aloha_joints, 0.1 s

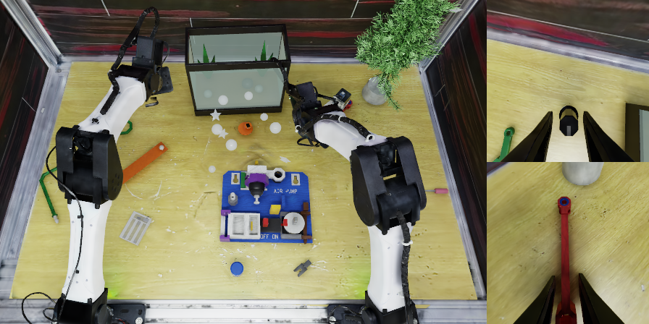R joints 17 130 90 -29 31 54, 495 -244 16, 44 -42 -80, -69 -73 0, 33. L joints -10 146 125 -34 -13 -19, 622 240 52, 59 14 -80, 23 -97 0, 41. Camera 4 -5 857, 42 -1 -91, 0 -100 1
[-0.176, 2.547, 2.188, -0.602, -0.233, -0.330, 0.46, 0.295, 2.266, 1.578, -0.508, 0.545, 0.948, 0.37]

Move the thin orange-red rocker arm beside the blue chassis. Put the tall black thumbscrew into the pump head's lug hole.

[-0.178, 2.547, 2.188, -0.602, -0.229, -0.332, 0.47, 0.295, 2.263, 1.581, -0.504, 0.547, 0.946, 0.36]
